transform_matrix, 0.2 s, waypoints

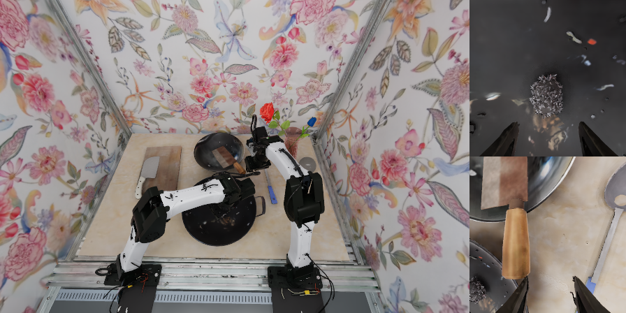R 424 -156 122, 23 22 -95, 37 -92 -12, 50. L 242 -18 81, 22 19 -96, 65 -76 0, 62. Camera -124 -72 875, 64 0 -77, 1 -100 1
right matrix: 0.902 0.366 0.227 0.424 0.320 -0.922 0.216 -0.156 0.289 -0.122 -0.950 0.122; gripper: 0.050
left matrix: 0.729 0.648 0.221 0.242 0.620 -0.762 0.186 -0.018 0.289 0.002 -0.957 0.081; gripper: 0.062

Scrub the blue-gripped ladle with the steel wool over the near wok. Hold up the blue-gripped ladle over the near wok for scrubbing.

right matrix: 0.912 0.282 0.297 0.413 0.245 -0.957 0.155 -0.191 0.328 -0.069 -0.942 0.113
left matrix: 0.730 0.647 0.220 0.243 0.621 -0.762 0.183 -0.018 0.287 0.003 -0.958 0.081
